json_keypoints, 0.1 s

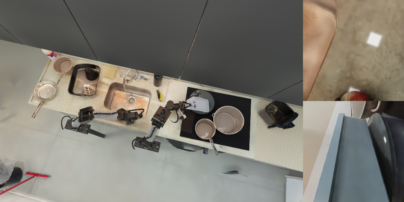R 380 -574 114, 32 -95 -2, 0 2 -100, 51. L 169 -136 15, 11 -22 -97, -90 -43 -1, 29. Camera -70 -366 1477, 29 7 -95, 24 -97 0
{"right": {"points": [341.1, -460.0, 116.4, 379.7, -574.2, 149.7, 379.6, -573.0, 79.2]}, "left": {"points": [155.4, -109.6, 131.2, 146.7, -146.2, 14.7, 190.7, -125.3, 15.0]}}

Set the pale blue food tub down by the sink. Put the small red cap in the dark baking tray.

{"right": {"points": [339.7, -460.0, 148.1, 377.7, -574.0, 160.4, 377.6, -573.6, 131.8]}, "left": {"points": [155.8, -110.3, 166.7, 160.2, -142.0, 50.6, 178.3, -133.4, 50.6]}}
